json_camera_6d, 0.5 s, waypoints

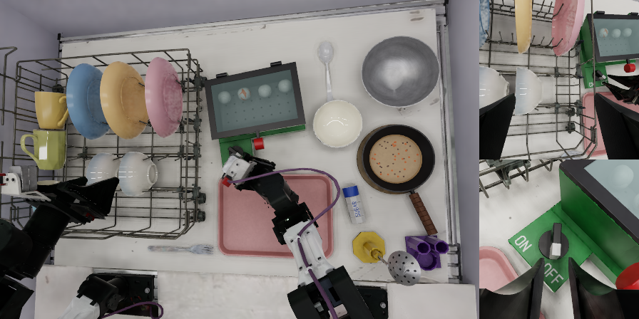R 9 0 831, -63 -55 56, 53 -82 -22, 26. L -290 43 636, 26 -81 53, 89 -2 -46, 89. Camera 876, -19 -8 -98
{"right": {"position": [0.009, 0.000, 0.831], "rotation": [-0.576, -0.157, -0.802, 0.527, -0.822, -0.218], "gripper": 0.026}, "left": {"position": [-0.290, 0.043, 0.636], "rotation": [-0.385, -0.591, -0.709, 0.886, -0.021, -0.463], "gripper": 0.089}}

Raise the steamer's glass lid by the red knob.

{"right": {"position": [0.024, 0.014, 0.818], "rotation": [-0.570, -0.187, -0.800, 0.569, -0.792, -0.221], "gripper": 0.026}, "left": {"position": [-0.290, 0.043, 0.636], "rotation": [-0.385, -0.591, -0.709, 0.886, -0.021, -0.464], "gripper": 0.089}}
